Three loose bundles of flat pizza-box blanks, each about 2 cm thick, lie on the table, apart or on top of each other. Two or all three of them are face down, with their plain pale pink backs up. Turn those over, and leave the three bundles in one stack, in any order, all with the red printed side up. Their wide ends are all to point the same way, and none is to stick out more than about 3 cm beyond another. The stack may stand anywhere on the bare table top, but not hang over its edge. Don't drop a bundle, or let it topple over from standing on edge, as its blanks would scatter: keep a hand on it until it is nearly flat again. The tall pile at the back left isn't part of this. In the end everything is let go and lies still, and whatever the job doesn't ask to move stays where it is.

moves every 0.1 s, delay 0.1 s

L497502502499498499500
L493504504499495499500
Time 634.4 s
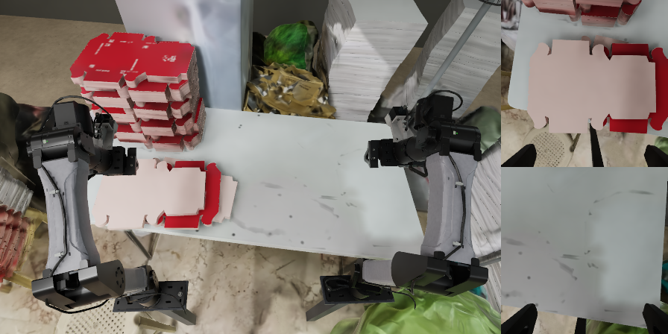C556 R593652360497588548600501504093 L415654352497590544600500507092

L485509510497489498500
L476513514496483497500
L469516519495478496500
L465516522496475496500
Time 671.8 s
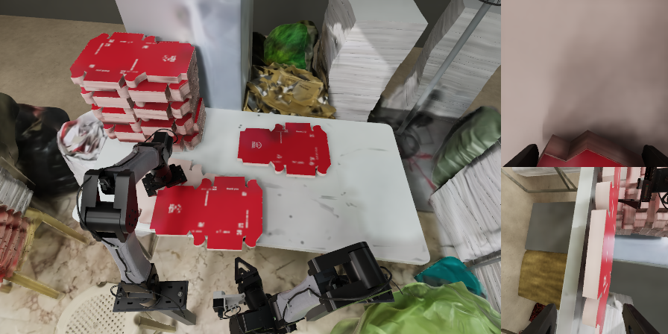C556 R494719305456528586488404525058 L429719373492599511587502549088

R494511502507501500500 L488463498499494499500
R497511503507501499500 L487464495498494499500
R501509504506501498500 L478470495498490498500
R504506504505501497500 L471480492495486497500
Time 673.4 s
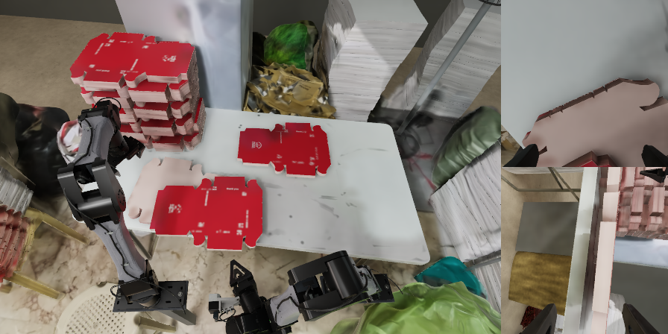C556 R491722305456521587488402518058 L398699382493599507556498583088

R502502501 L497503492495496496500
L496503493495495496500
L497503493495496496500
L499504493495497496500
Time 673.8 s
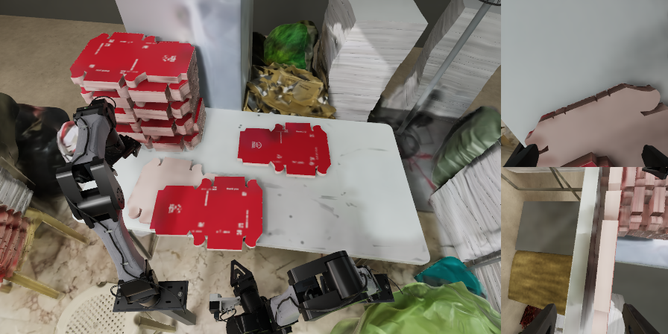C556 R492723305457521588487402518058 L395698383494600506551498586088

L503505492495498496500
L505506491495499497500
L505506492495499497500
L505506492496500497500
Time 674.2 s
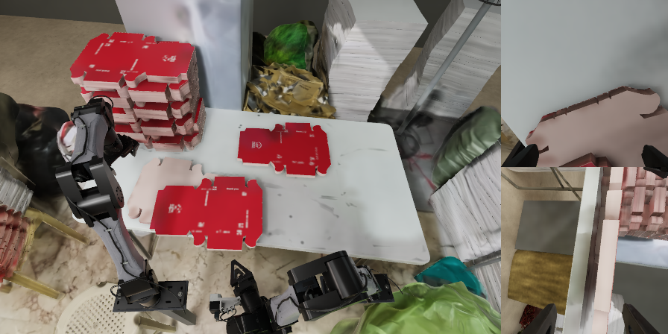C556 R492723305457521588487402517058 L394698383494600506550498587088

L504506492496500497500
L504505494496500497500
L503505494497500498500
L502504496
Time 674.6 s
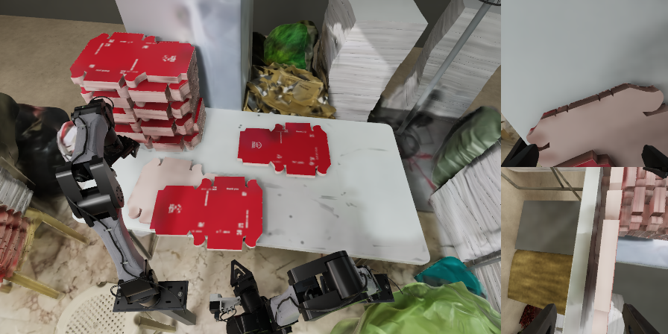C556 R492723305457521588487402517058 L395699382496600503550499587088

L500501498
hold
hold
hold
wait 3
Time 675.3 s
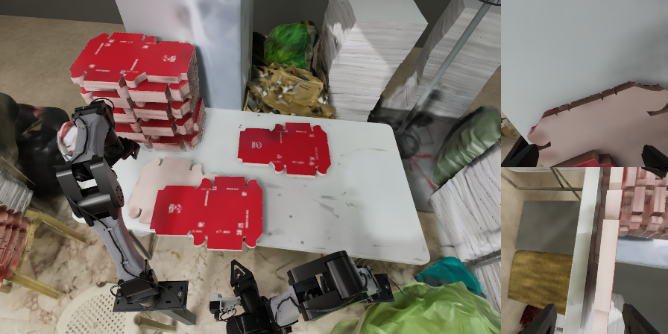C556 R492723305457521588487402518058 L395700381497600502550500587088

hold
L500498501
L500498501
R496499503499501500500 L500498501
R492499507499503500500 L500498501
R485498515498506500500 L500498501
R477496520496508500500
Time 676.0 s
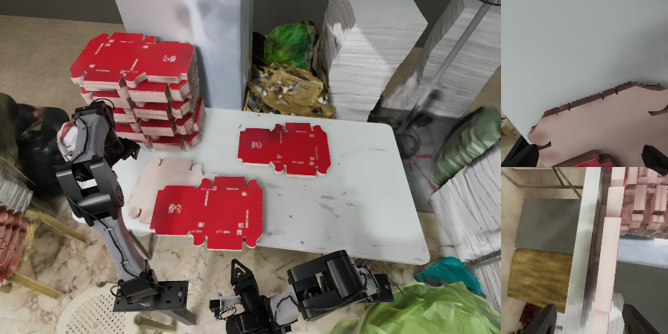C556 R492723307459522588487402518058 L395700381497600502550500587088

R475498523496507500500 L500498500
R479501525497504498500
R483504526498501497500
R482504526499499497500
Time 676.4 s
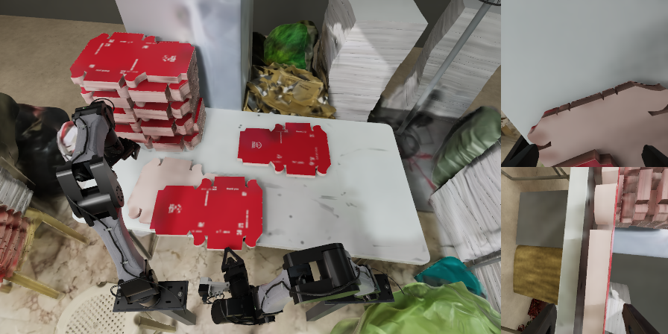C556 R487722317468525591488403522058 L395700381497600502550500587088

R477499525
R475496525500496502500
R475494518500496503500
R477493512500496503500
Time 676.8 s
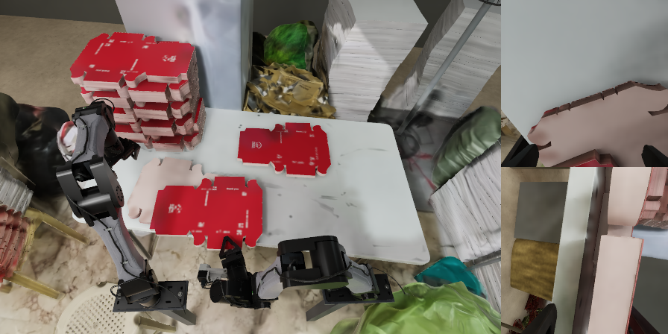C556 R485724325470526592486404523058 L396700381497600501550500587088

R480492504500496504494 L500498501
R482492500500496504494 L500498501
R485493498500496504500 L500498501
R486494498500497504500 L500498501
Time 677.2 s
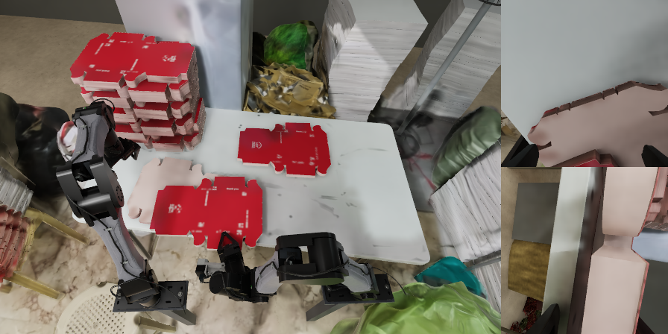C556 R483724328469526591485404523053 L396700381497600501550500587088

R487495498499497504500 L500498501
R488495498499498503500
R489495498500498503491
R492496499500499502491
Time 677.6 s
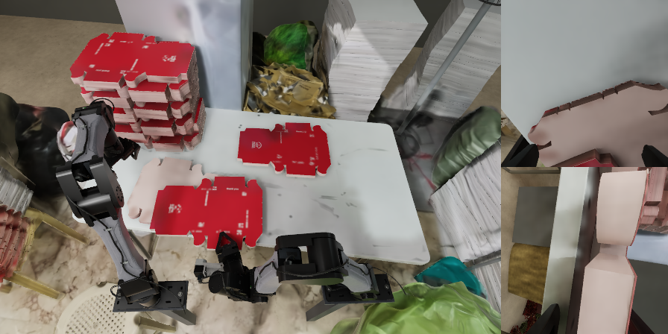C556 R481723328467526591487403523048 L396699381497600502550500587088

R497498500500499501477
R500498500500500500481
R500497500500500500473
R502501499500499496477
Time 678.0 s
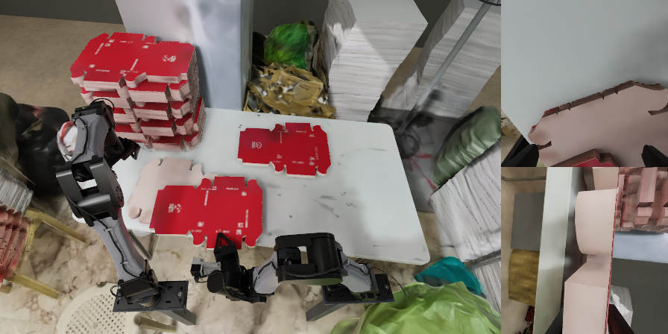C556 R479721328466523591493403522030 L396699381497600502550500587088

R503501499500499494472
R505505499499497490475
R505502499499497490475
R505500499499497490475
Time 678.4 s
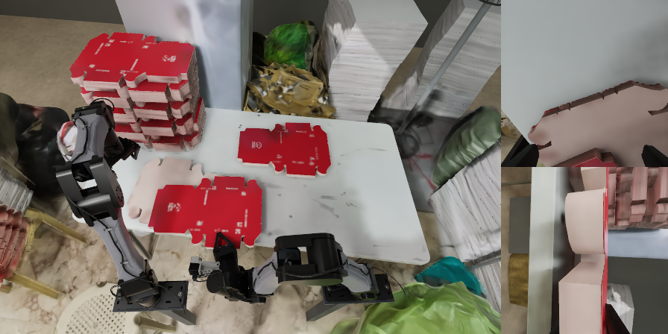C556 R478719328466521592497402521026 L396699381497600502550500587088

R504489500499497491490
R503479501499497491490
R503467503499497491490
R503461504498497491477
R505451506496497491479
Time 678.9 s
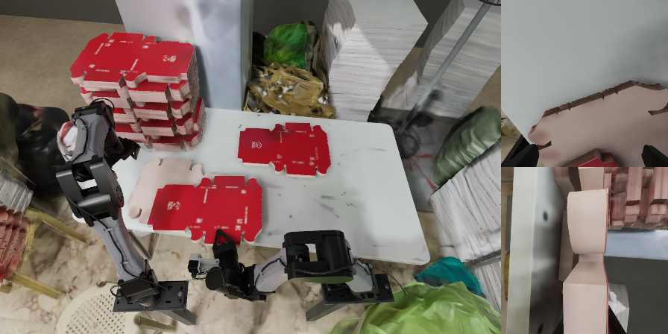C556 R479712329467522592494402521021 L396699381497600502550500587088

R508442507495498492481
R509438506496498492481
R511438505498500494481
R510451502
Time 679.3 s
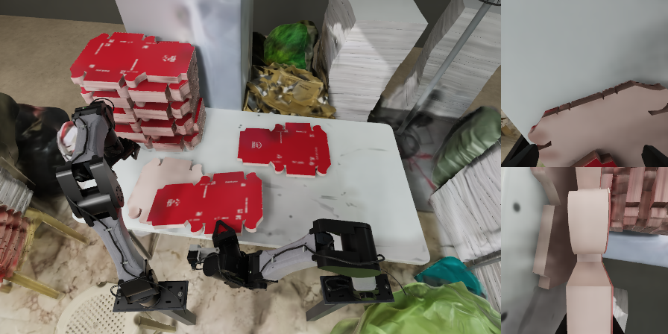C556 R480701332466532588485405529020 L396699381497600502550500587088

R508461501
R507467502503503502490
R506468502503503503490
R506468502504503502490
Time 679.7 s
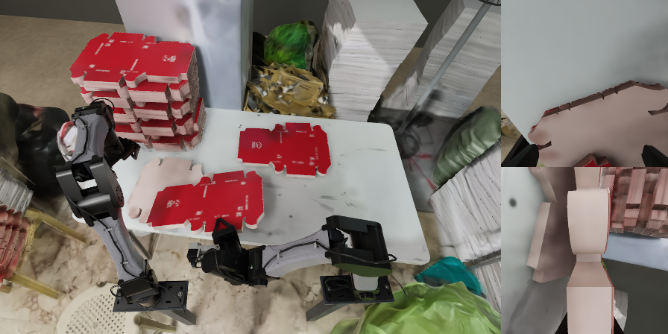C556 R480699332466535587484406531020 L396699381497600502550500587088

R506468502504503502490
R506470502504503502490
R505473503504503504490
R503477503504503505490
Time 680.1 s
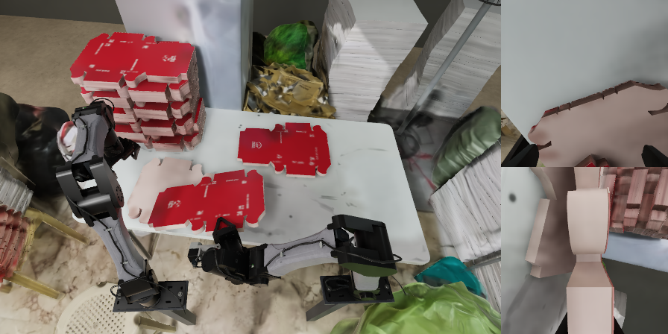C556 R482697331467536587480407531020 L396699381497600502550500587088

R500480503504504507490
R499482503503504508490
R499483503503504509490
R499483503503504509490
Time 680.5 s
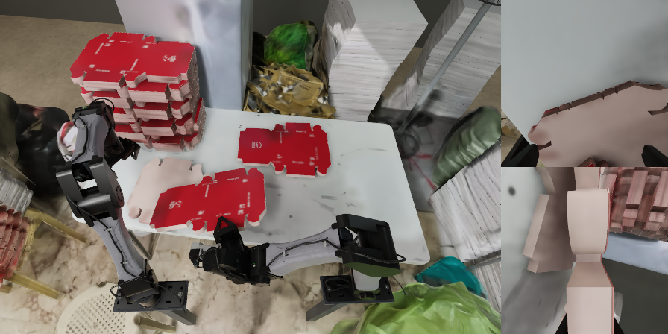C556 R482695331467537587477407530020 L396699381497600502550500587088

R499484503503504509490
R498485503502504509490
R498486503501504509490
R497487502500503509490
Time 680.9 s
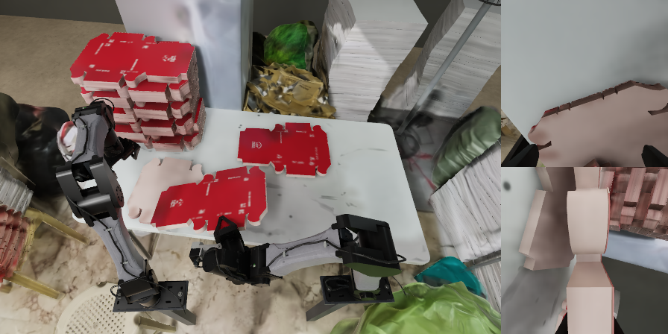C556 R483694332469534589477407528020 L396699381497600502550500587088

R496489501500502508490
R495492500499501507490
R496495500499500505490
R497499500
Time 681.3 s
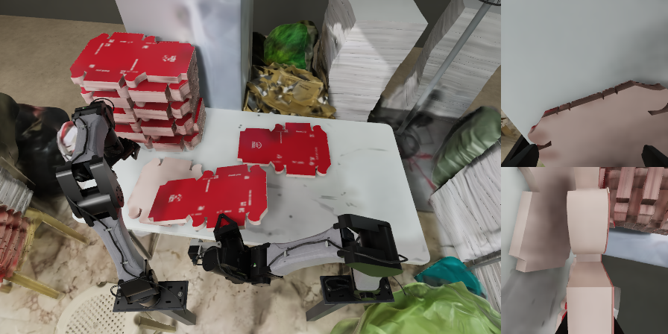C556 R482691332468531589484405528020 L396699381497600502550500587088

hold
R499502499
R500503499
R500503499
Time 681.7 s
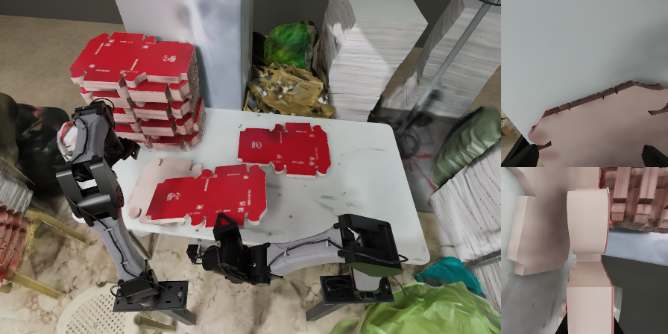C556 R482691332468531590486405528020 L396699381497600502550500587088

R501498501500499499490
R503493503501499499490
R513486510502500500490
R522480516503500500490
R534485521
R542495525501500496490
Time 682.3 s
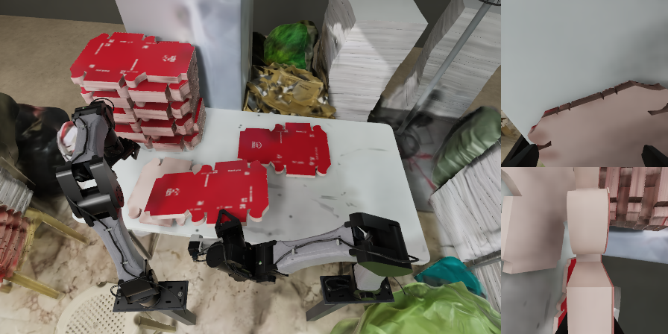C556 R486682334466527590492404526020 L396699381497600502550500587088

R543507525499499493490
R540515521498497491490
R536519516496494491490
R533520514495492492490
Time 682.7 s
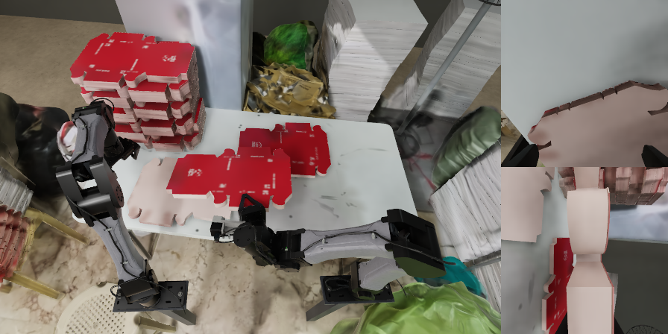C556 R503678343474526593494403525020 L396699381497600502550500587088

R519519507495491493490
R518519508495491493490
R520520510495491492490
R527523513494491492490
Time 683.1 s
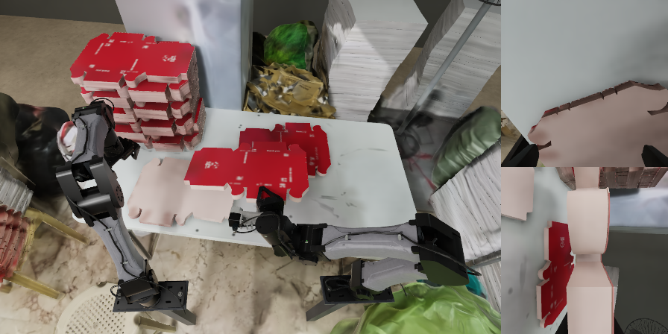C556 R513676347474526593495404526020 L396699381497600502550500587088

R518523509494491492490
R516522513495492492490
R513522516494491492490
R515522519493489493490
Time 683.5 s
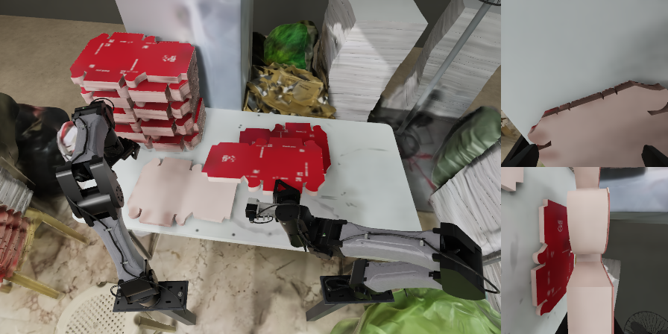C556 R525676354479528594494404528020 L396699381497600502550500587088

R506521512494488494490
R502519516495488495490 L499502502
R497517522495487497490 L499503504499499500500
R494515529495485498490 L499505505499498500500
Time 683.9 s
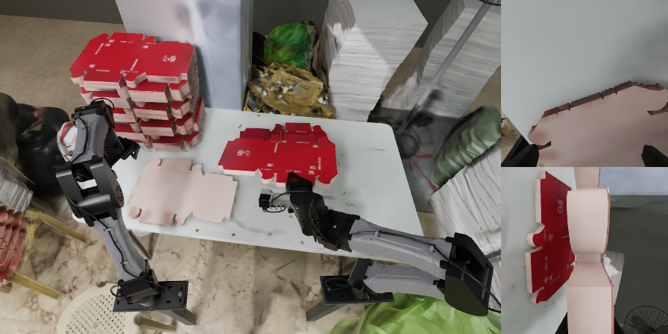C556 R535678361484533593491406532020 L395699381496600503550499587088

R489513521496485499490 L499508503498498499500
R486509524498485500490 L499516504496496498500
R482507530498485502490 L499522508495494497500
R480504538499483503490 L499527511495493497500
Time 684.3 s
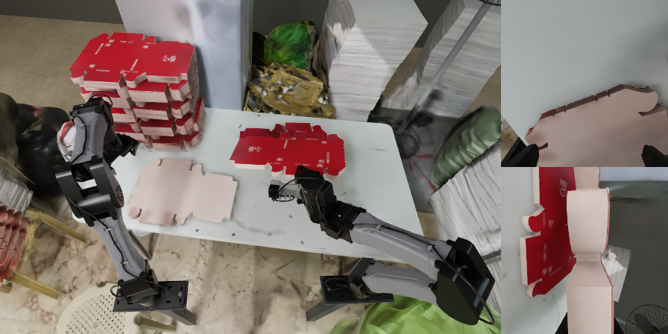C556 R543682369488539592488408537020 L394697384495600506548497587088

R475497532501483505490 L500528506494494497500
R476484536505483508490 L500529506493493496500
R477473541508483511490 L498528510494492497500
R476469549510482512490 L498530513494492496500
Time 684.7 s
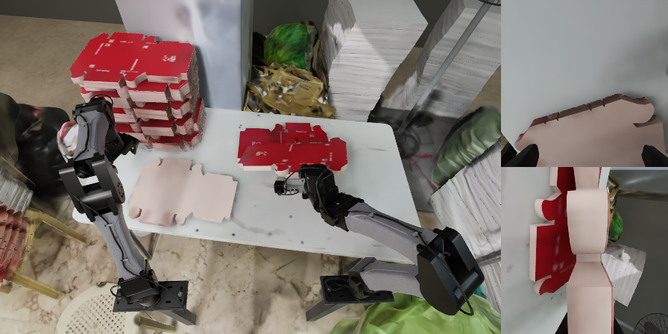C556 R548689377491548587484413546020 L393700388496600506544497590088

R474469541511483512490 L501529505493493496500
R475470538511483511490 L503529502493493496500
R475472534511482510490 L504527501493494496500
R473473535511480510490 L503526504493494496500
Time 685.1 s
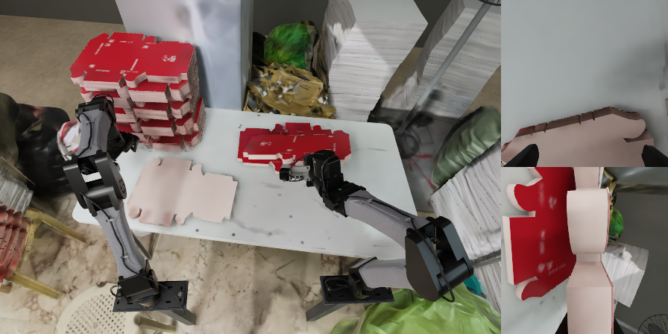C556 R553688387491547588486412546020 L392704392496600505538497592088

R472474533511480510490 L504527503493495496500
R473472530512481510490 L505527499492495495500
R471471526512481510490 L507525495491496495500
R470469524513481511490 L507523495492497495500
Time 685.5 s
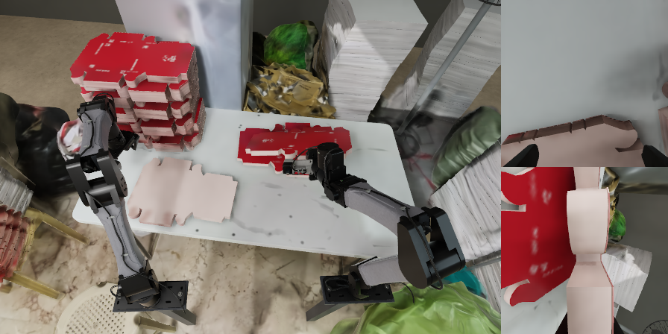C556 R555689391490549587486413548020 L391706395496600506535496593088

R469469523513481511490 L507523494491497495500
R469469523513481510490 L507524493491497495500
R470470523513482510490 L507525493491497496500
R470470524514482510490 L508525491490497495500
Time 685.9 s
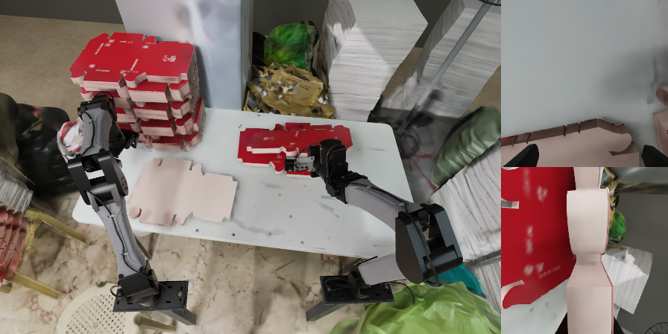C556 R556688394489549586486413548020 L391706397496600507534495594088

R470470522513482510490 L508524491491498496500
R469470519513482510490 L508523491491498496500
R468469517514482510490 L508523490491499496500
R468470516514482510490 L508523490491499496500
